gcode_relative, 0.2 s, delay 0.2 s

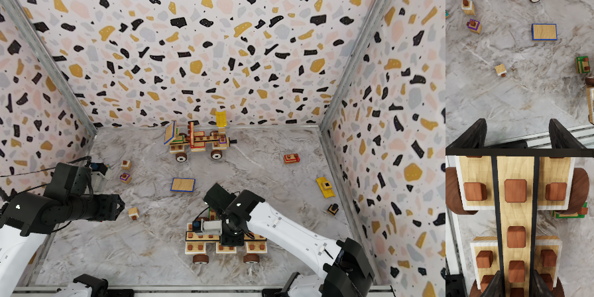R 161 -98 135, 8 18 -98, 100 0 8, 31. L 208 236 260, 47 -15 -87, -12 -99 10, 65. Camera -118 -107 907, 63 2 -77, 0 -100 -3

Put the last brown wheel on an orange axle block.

T1 G91 G1 X0.4 Y-0.1 Z-2.5 A-0.2 B0.0 C0.0 S0.0
T2 G91 G1 X0.0 Y0.0 Z0.0 A0.0 B0.0 C0.0 S66.1
